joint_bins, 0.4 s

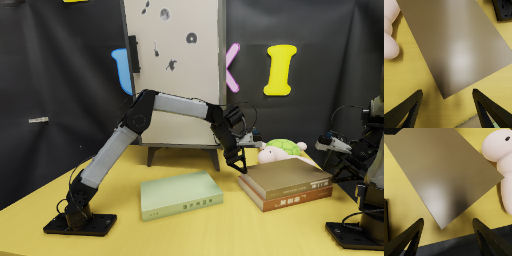R joints -32 80 44 -64 -36 -109, 197 -405 79, 20 58 -79, 96 -29 3, 89. L joints -61 134 117 -46 17 32, 231 -115 91, -4 -52 -85, -99 12 -3, 89. Camera -411 -2 414, 96 12 -26, 11 -99 -5

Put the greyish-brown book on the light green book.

130 132 122 140 128 130 231 128 131 124 136 128 128 232
